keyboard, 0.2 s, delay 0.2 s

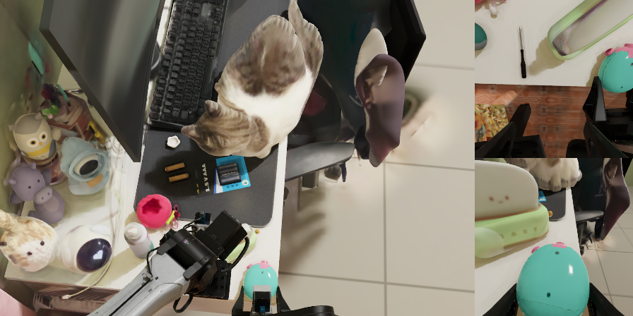R 47 1206 280, 1 30 95, 100 0 -1, 68. L -72 1104 274, -1 100 10, 100 2 -9, 72. Camera 1219, 0 90 44, 100 0 0

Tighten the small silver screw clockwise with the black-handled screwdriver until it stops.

R> x6 L> a13 f15 w6 x1
